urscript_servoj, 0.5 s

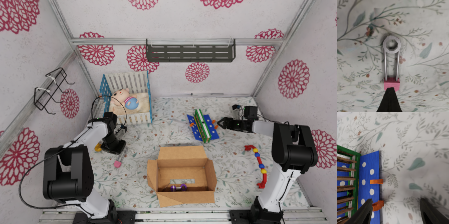R joints -8 118 67 -4 -30 4, 480 -279 35, 57 44 -69, 14 -88 -45, 71. L joints 4 97 64 -59 1 19, 285 320 65, -1 0 -100, -28 -96 1, 0. Camera -57 52 803, 64 1 -77, -1 -100 -1
servoj([-0.1324, 2.0525, 1.1772, -0.0692, -0.5279, 0.0679]) # right
rq_move(58) # right
servoj([0.0658, 1.6983, 1.1233, -1.0214, 0.0108, 0.3342]) # left
rq_move(255) # left

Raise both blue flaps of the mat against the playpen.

servoj([-0.1270, 2.0606, 1.1724, -0.0778, -0.5516, 0.0638]) # right
rq_move(60) # right
rq_move(254) # left
